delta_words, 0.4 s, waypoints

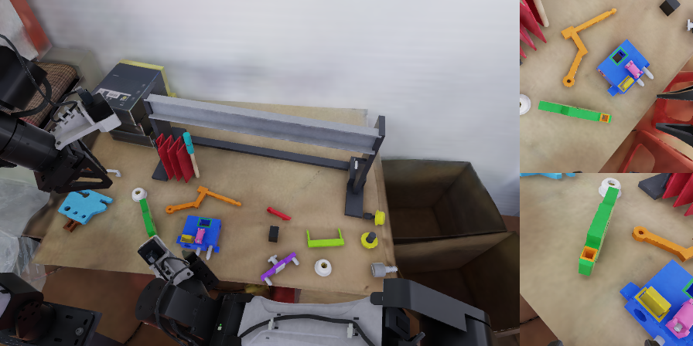R -164 605 217, -46 52 72, 77 -17 62, 47. L -261 432 302, 49 86 16, 58 -19 -79, 27. Camera 673, 0 81 58, 100 0 0

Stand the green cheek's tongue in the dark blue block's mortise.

R left 47 down 26 away 30 tipnear 4 cw 14 tipleft 9 close 1 L right 5 up 21 near 12 cw 6 tipright 4 close 2
